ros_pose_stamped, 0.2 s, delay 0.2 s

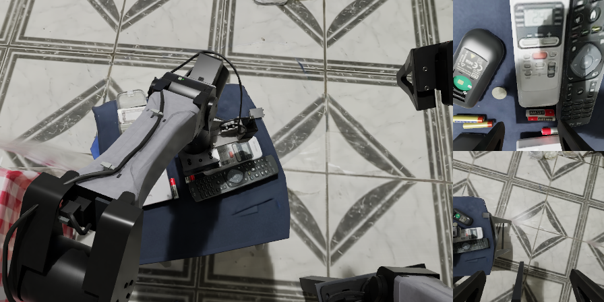R 283 -275 321, 48 -2 -87, 1 -100 3, 92. L 317 50 42, 1 0 -100, -99 -13 -1, 60. Camera 97 31 716, 31 -5 -95, -17 -98 0
right_pose: {position: {x: 0.2833, y: -0.2753, z: 0.3208}, orientation: {x: 0.968, y: 0.010, z: 0.250, w: 0.013}}
right_gripper: {position: 0.0920}
left_pose: {position: {x: 0.3169, y: 0.0499, z: 0.0417}, orientation: {x: -0.752, y: 0.659, z: -0.002, w: 0.002}}
left_gripper: {position: 0.0596}

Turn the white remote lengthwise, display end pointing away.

left_pose: {position: {x: 0.3144, y: 0.0520, z: 0.0417}, orientation: {x: -0.753, y: 0.658, z: 0.004, w: 0.001}}
left_gripper: {position: 0.0594}
